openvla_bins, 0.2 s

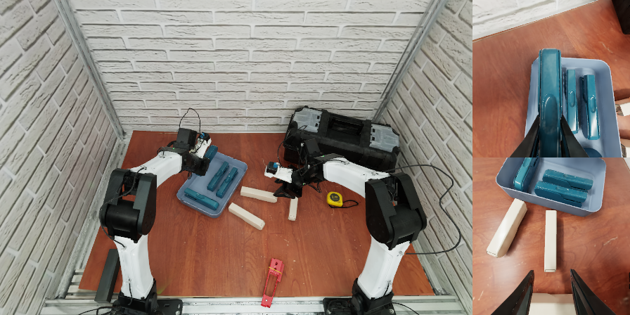R 150 110 940, -59 38 71, 20 -79 59, 51. L -126 31 995, 27 13 95, 91 30 -30, 24. Camera 877, 1 -64 -77

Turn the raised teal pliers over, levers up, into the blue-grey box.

127 125 131 132 127 129 143 128 129 129 126 130 126 0
